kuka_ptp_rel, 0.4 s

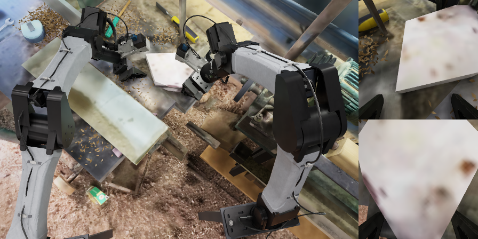R joints 7 119 78 -32 -19 -35, 428 -172 20, 23 36 -90, 72 -69 -9, 92. L joints -18 162 143 -49 50 67, 523 -22 16, 0 -80 -60, -100 6 -7, 91. Camera 57 1 729, 33 -14 -93, -17 -98 9

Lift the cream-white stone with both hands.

R: PTP_REL {A1 0.14, A2 0.10, A3 0.24, A4 0.29, A5 -0.08, A6 0.04}
R: GRIP(92.2)
L: PTP_REL {A1 -0.07, A2 -0.24, A3 -0.47, A4 0.30, A5 -0.02, A6 -0.03}
L: GRIP(92.0)
